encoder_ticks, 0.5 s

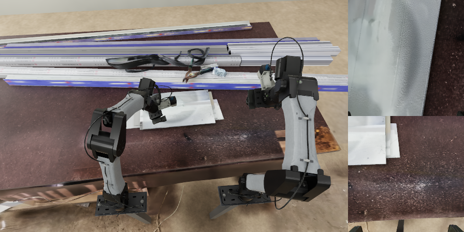R joints -13 75 91 -78 -6 -11, 281 -306 369, 48 0 -88, 0 -100 0, 76. L joints -18 111 78 -34 19 60, 406 69 149, 25 -43 -87, -97 -18 -19, 91. Camera -142 37 970, 53 -3 -84, -7 -100 -1
1899,2899,3081,1163,1977,1921,76,1843,3316,2935,1666,2267,2731,91

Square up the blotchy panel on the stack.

1899,2899,3081,1163,1977,1921,76,1833,3301,2931,1655,2272,2725,92
